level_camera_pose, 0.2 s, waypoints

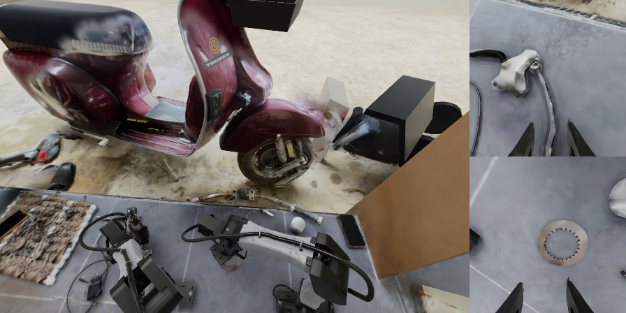R -32 775 223, -13 99 5, 78 7 62, 40. L -398 830 327, -18 78 60, 97 4 24, 31. Camera 1146, 0 74 68, 100 -1 0
R492694306487599505578507562040 L401707332482578560597504524031

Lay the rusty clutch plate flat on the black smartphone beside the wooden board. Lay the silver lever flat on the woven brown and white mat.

R486710304494600506577501563038 L400707332482578560597504524030
